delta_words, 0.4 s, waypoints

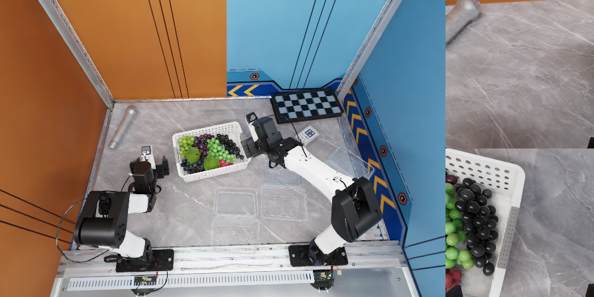R 111 815 508, -22 74 63, 90 -10 42, 88. L -306 903 476, -15 42 89, 99 10 12, 98. Camera 976, -1 86 50, 100 1 0

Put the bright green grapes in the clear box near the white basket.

R left 122 down 32 near 9 tipnear 15 ccw 17 tipright 6 close 12
